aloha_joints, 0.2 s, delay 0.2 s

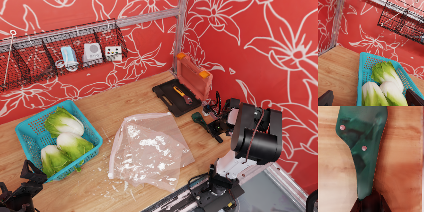R joints -46 83 33 -21 -16 -45, 219 -463 15, 43 -4 -90, 1 -100 5, 22. L joints -15 37 10 25 -24 -21, 284 293 214, 99 15 -3, 15 -92 36, 94. Camera -88 2 742, 59 -32 -75, -47 -88 1
[-0.269, 0.650, 0.176, 0.442, -0.413, -0.367, 1.00, -0.800, 1.446, 0.578, -0.364, -0.274, -0.779, 0.24]

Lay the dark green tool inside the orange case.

[-0.269, 0.650, 0.176, 0.442, -0.413, -0.367, 1.00, -0.801, 1.349, 0.678, -0.573, -0.267, -0.783, 0.00]
